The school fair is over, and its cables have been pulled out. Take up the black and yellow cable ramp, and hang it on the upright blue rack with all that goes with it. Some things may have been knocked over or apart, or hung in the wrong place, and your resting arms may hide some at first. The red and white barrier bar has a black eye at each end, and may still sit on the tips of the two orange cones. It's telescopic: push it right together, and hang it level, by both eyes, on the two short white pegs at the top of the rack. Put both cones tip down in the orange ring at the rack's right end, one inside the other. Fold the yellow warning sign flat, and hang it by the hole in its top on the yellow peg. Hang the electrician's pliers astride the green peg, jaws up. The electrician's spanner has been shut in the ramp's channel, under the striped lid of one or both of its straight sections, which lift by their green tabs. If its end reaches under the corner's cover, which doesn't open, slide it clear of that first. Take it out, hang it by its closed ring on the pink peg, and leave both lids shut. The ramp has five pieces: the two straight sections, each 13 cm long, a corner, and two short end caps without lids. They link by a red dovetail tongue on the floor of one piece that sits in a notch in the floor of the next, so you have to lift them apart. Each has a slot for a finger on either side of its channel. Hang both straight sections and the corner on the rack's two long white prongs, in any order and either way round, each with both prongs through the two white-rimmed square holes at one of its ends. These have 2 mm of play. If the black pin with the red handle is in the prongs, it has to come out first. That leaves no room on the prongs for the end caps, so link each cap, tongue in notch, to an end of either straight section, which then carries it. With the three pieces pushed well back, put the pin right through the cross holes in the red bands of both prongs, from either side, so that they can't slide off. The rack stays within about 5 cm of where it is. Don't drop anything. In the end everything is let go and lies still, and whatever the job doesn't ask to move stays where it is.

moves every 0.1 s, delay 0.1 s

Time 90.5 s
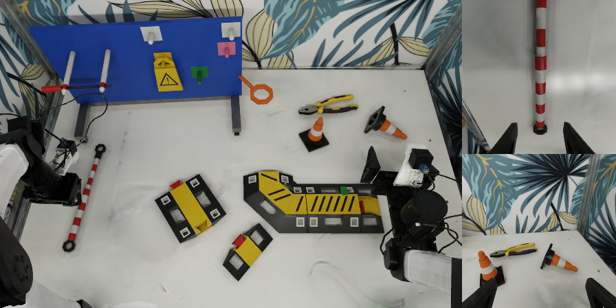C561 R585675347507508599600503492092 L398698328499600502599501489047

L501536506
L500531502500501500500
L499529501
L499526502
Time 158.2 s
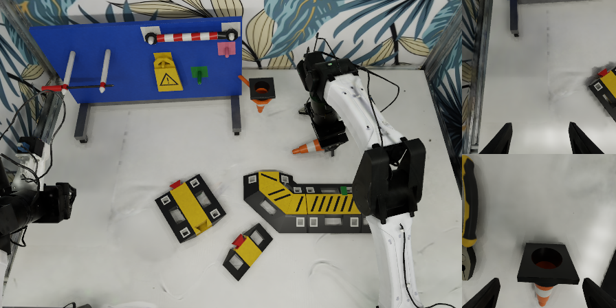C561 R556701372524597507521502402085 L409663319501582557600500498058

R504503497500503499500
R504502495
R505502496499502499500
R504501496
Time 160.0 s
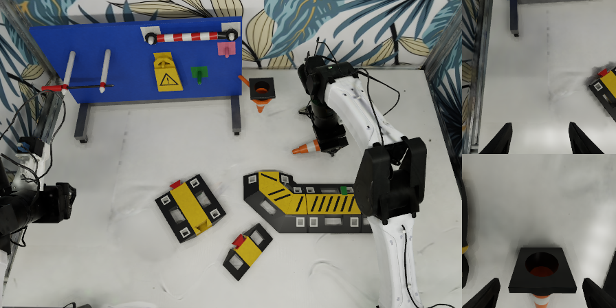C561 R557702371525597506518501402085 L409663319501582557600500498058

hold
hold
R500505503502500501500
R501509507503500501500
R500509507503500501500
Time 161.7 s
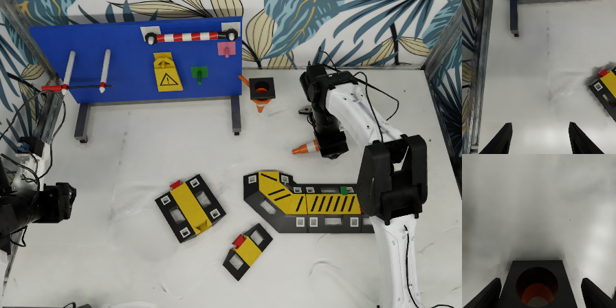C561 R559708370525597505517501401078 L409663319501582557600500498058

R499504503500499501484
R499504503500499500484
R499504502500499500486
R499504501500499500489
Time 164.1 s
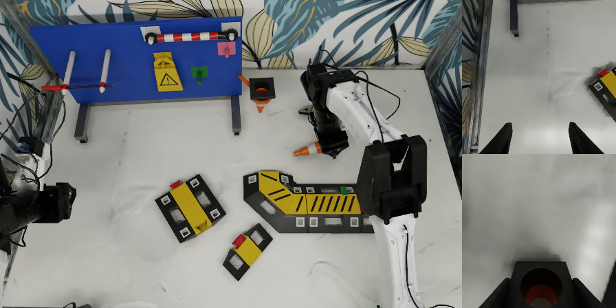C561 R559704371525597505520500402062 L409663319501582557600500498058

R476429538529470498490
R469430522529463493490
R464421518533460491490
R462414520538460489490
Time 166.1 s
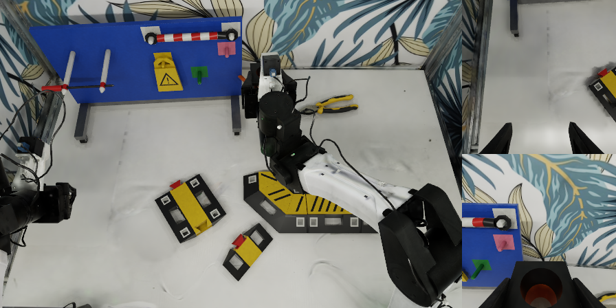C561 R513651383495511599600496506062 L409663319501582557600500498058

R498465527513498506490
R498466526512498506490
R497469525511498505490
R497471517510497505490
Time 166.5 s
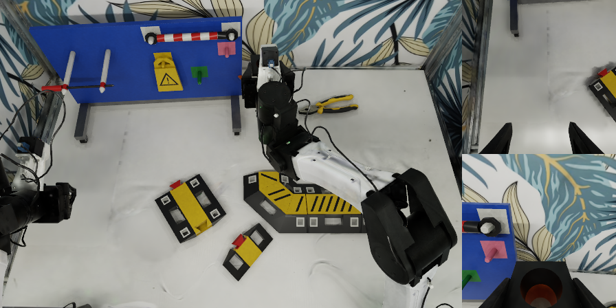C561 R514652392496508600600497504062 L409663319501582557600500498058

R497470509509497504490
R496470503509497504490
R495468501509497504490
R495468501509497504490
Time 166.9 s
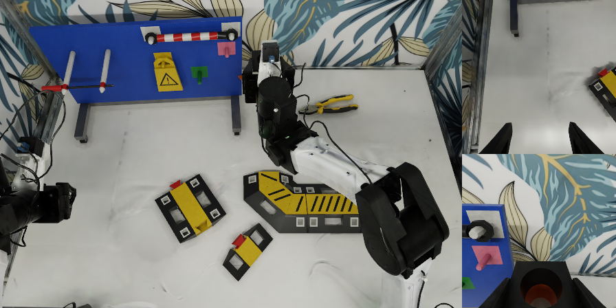C561 R515652394497508600600498503062 L409663319501582557600500498058

R495468501509497504490
R496469501509497504490
R497475500507498503490
R499484499504499502490
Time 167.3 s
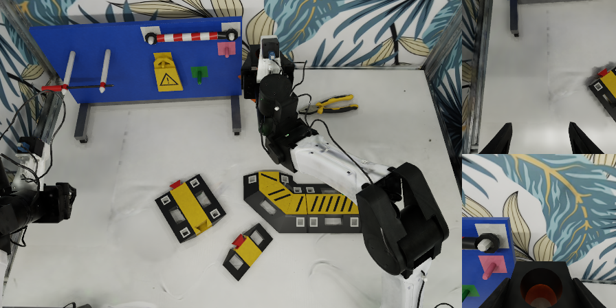C561 R513647395494502600600500506062 L409663319501582557600500498058

R501491499
R501495499
R501495499
R502496499
R502496499
R502496499
R502496499
R501496499
R501497499
R501497499
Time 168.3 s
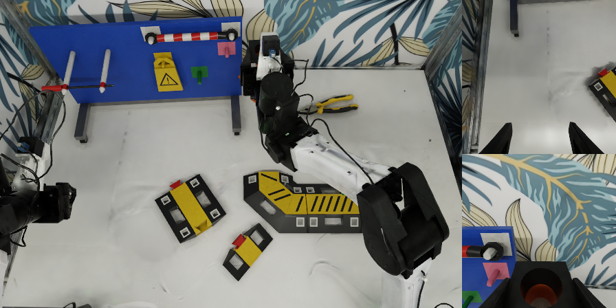C561 R513645395494500600600500506062 L409663319501582557600500498058

hold
hold
R500502500
R500503500
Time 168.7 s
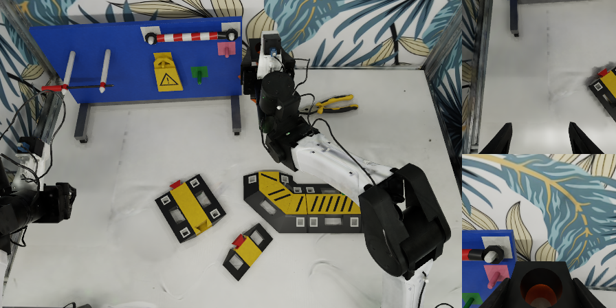C561 R513644395494500600600501506062 L409663319501582557600500498058

R500502500
R500502500
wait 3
R502501500504500501490
R504502500507501502490
R505513500507501502490
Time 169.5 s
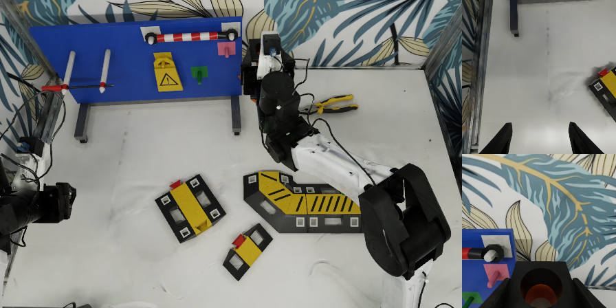C561 R513643395494498600600502506062 L409663319501582557600500498058

R504529500505501501490
R502547501501501499490
R499557503
R499556504497501497490
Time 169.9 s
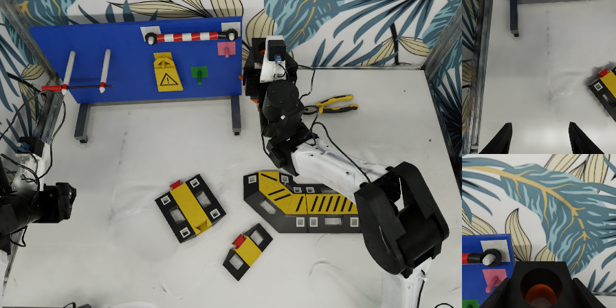C561 R514647394495492600600504506062 L409663319501582557600500498058

R499552503496501496490
R500544501497500497490
R500538501498500497490
R500540501497500497490
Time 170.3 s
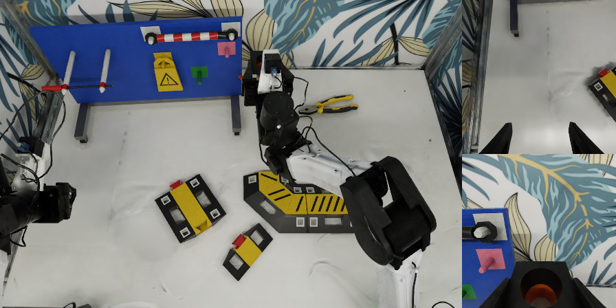C561 R514655394495493600600503506062 L409663319501582557600500498058

R500540501497501497490
R501538501497501497490
R501536500497500497490
R501536500496500497490
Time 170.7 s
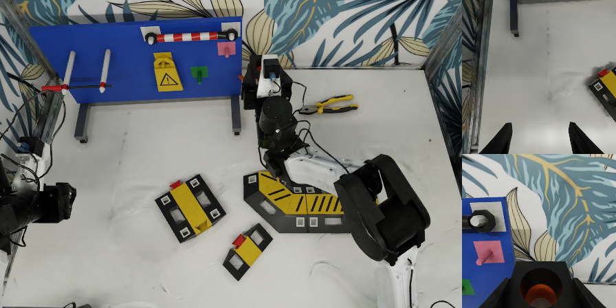C561 R514658395495494600600503506062 L409663319501582557600500498058

R501536500496500496490
R501538500495500496490
R501539500495501496490
R501536500495501496490
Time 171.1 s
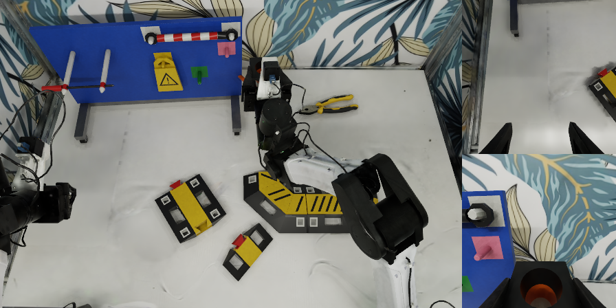C561 R514660395495494600600502506062 L409663319501582557600500498058

R501533500496500497490
R501530500496500497490
R501530499496500497490
R501530499496500497490
R501530499496500497490
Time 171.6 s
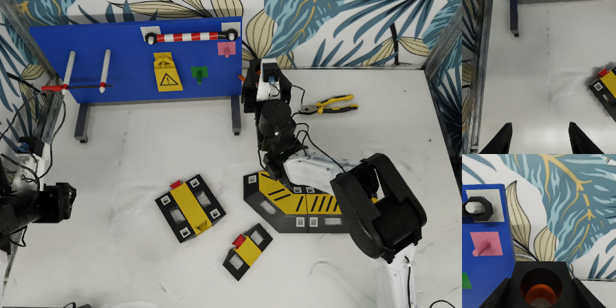C561 R514662395495495600600502506062 L409663319501582557600500498058

R501527500497500497490
R501517500
R501504500
R500496500
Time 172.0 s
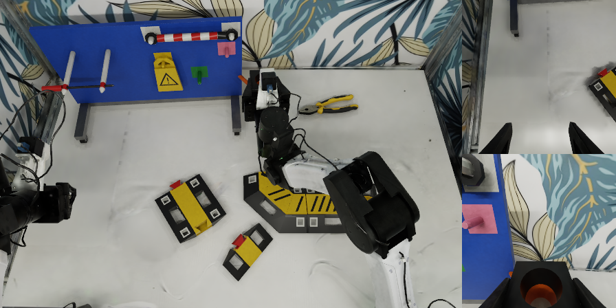C561 R514670395495499600600499505062 L409663319501582557600500498058

R500495500
R500496500
R500498500
R500498500
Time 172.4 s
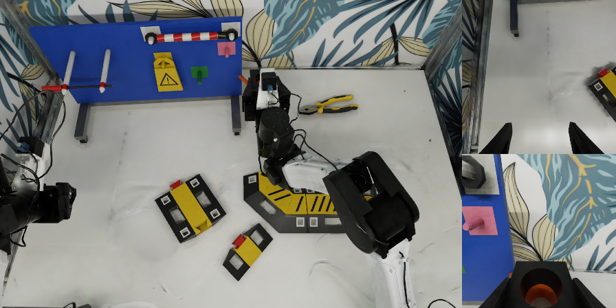C561 R514669395495498600600499505062 L409663319501582557600500498058

R500498500
R500498500
hold
R500498500
R500498500
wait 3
R500498500500500500531
R500498500500500500531
R500498500500500500521
hold
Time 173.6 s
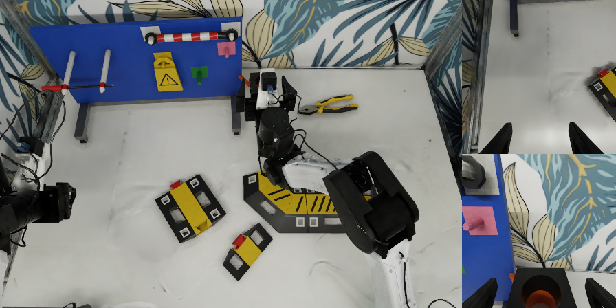C561 R514669395495498600600499505091 L409663319501582557600500498058

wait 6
R500496493500501501500
R501494485501502501500
R503492477502502502500
R506491472503503503500
R497517461493499499500
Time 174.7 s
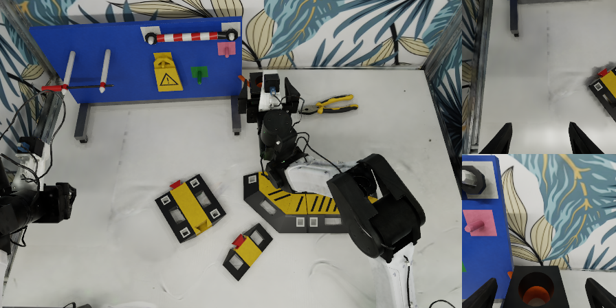C561 R516667390496497600600499504091 L409663319501582557600500498058

R491542451483494496500
R511563449465492493500
R533575453451492490500
R561559467447495492500
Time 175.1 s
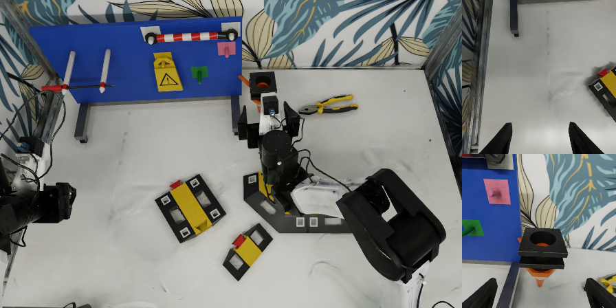C561 R517678375489521597599495512091 L409663319501582557600500498058

R578546476446499495500
R576545497449502497494
R563544514452502498494
R543551529454501499487
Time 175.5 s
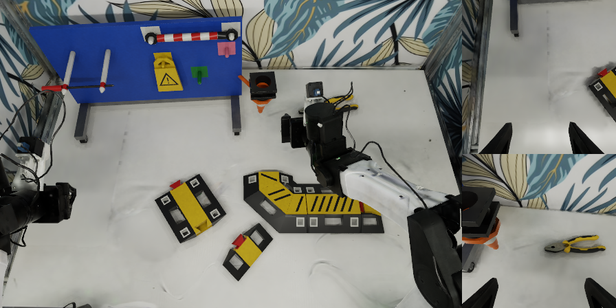C561 R545679379497556583600497506086 L409663319501582557600500498058

R531565534454500499490
R521568534459499499489
R517560533466498499493
R511544529478498500493
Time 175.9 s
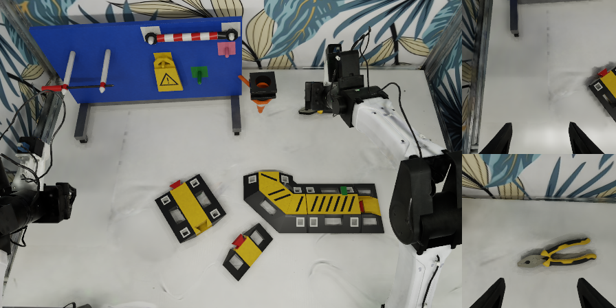C561 R556688399499578563600500502071 L409663319501582557600500498058

R508531529487499500500
R503530515490499500500
R499532507490498500500
R498537500489498500500
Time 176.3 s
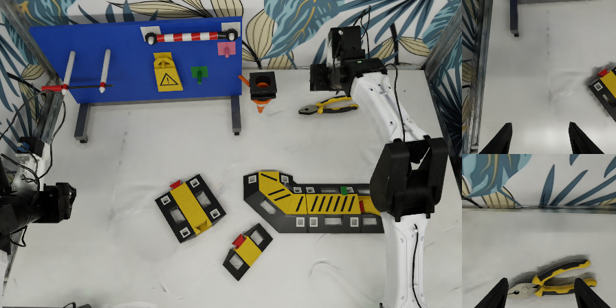C561 R559689411499579561600501501068 L409663319501582557600500498058

R498538500491498500500
R499539501492499500500
R500540501492499500500
R499537503493499500500
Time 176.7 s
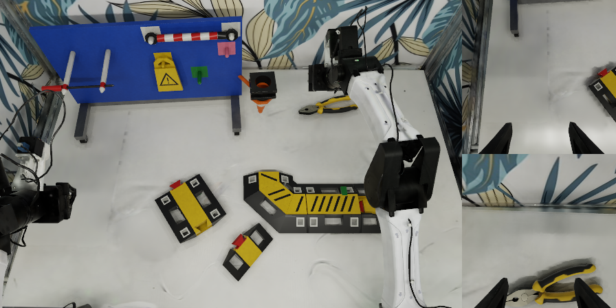C561 R558693413498581559600501502068 L409663319501582557600500498058

R499536503494499500500
R499532499493499500500
R499529497493499500500
R499526496494499500500
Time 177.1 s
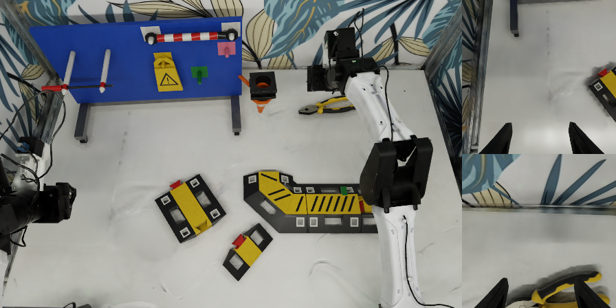C561 R558696415498581559600501502068 L409663319501582557600500498058

R500526494494499499500
R499526494493499499500
R500527494493499500500
R500525494494500500500
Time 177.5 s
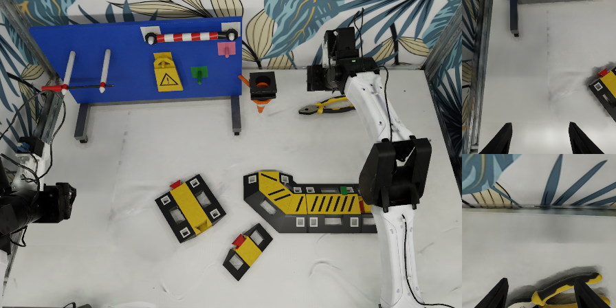C561 R558698415498581558600501502068 L409663319501582557600500498058

R500519494495500500500
R500509496
R499503499
R499503499
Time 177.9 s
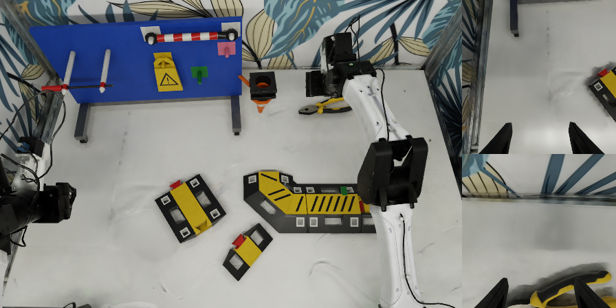C561 R558702413498584555600501502068 L409663319501582557600500498058

R499502500
hold
R500498501
R500497501
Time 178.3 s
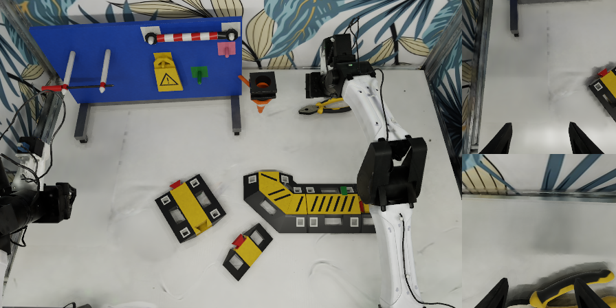C561 R558703413498584554600501502068 L409663319501582557600500498058

R499496501
R500496502
R499497501
R500497501
R500498501
R500498501
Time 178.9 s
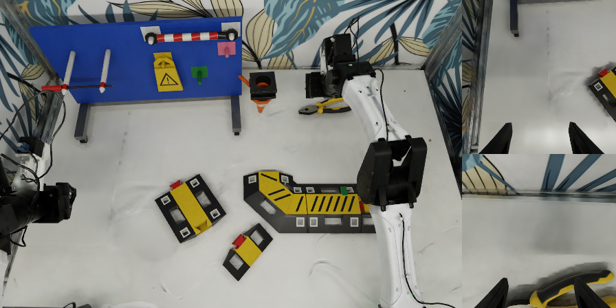C561 R558703413498584554600501502068 L409663319501582557600500498058

R499501506503500500500
R499504511506500500500
R499510512506500500500
R500517510504500500500
R500513507
R501514505
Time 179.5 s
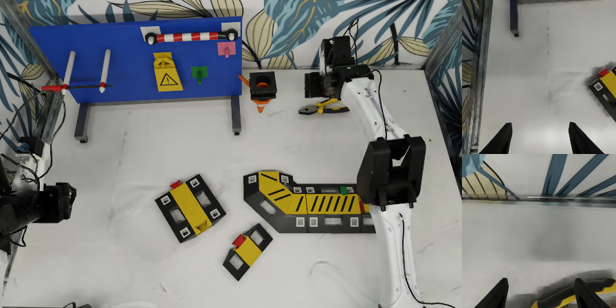C561 R558704416498582558600501502068 L409663319501582557600500498058

R501517503
R501518501
R501517500499500499500
R501517499
